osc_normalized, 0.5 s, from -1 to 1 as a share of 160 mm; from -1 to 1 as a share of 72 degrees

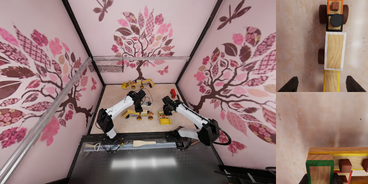R 211 -223 107, 21 0 -98, -98 2 -21, 30. L 229 40 173, 9 -25 -96, -100 -3 -8, 65. Camera -140 80 871, 64 -3 -77, -4 -100 0

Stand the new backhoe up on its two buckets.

[0.003, 0.000, -0.002, -0.001, -0.003, 0.004, 1.00, -0.007, -0.006, -0.027, -0.003, -0.003, 0.000, -0.39]
